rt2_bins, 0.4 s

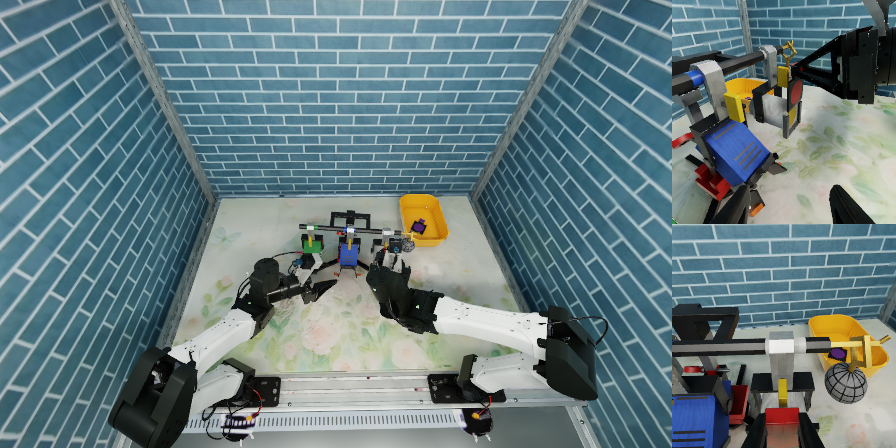R 298 -94 228, 97 -10 -23, -10 -100 0, 21. L 253 69 195, 39 -90 -16, -92 -40 0, 55. Camera -127 61 877, 64 -2 -77, -2 -100 1

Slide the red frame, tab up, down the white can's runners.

0 131 127 123 128 128 128 255 128 128 128 128 128 128 103
